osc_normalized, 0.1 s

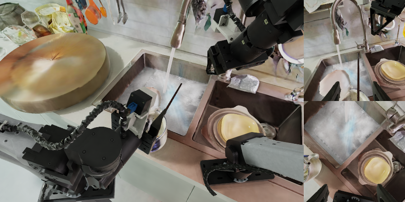R 183 -187 418, 45 11 -89, 23 -97 -1, 70. L 90 -2 393, 79 -61 -8, -61 -77 -18, 48. Camera -165 11 722, 64 -2 -77, -8 -100 -3

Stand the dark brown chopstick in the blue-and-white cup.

[0.000, 0.000, 0.000, 0.000, 0.000, 0.000, -0.50, 0.000, -0.001, 0.005, 0.000, 0.000, 0.000, -0.06]
